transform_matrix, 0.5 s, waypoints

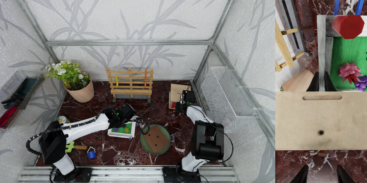R 397 -364 92, 54 -9 -84, -17 -99 0, 47. L 310 39 130, 61 2 -79, -79 10 -61, 7. Camera -111 -71 898, 63 1 -78, 0 -100 -1
right matrix: 0.824 -0.168 0.541 0.397 -0.142 -0.986 -0.090 -0.364 0.549 -0.002 -0.836 0.092; gripper: 0.047
left matrix: -0.064 -0.790 0.610 0.310 -0.995 0.097 0.022 0.039 -0.077 -0.606 -0.792 0.130; gripper: 0.007

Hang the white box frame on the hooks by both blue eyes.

right matrix: 0.823 -0.168 0.542 0.397 -0.143 -0.986 -0.089 -0.364 0.549 -0.004 -0.836 0.092
left matrix: -0.032 -0.480 0.877 0.356 -0.998 0.070 0.002 0.026 -0.063 -0.875 -0.481 0.190; gripper: 0.000
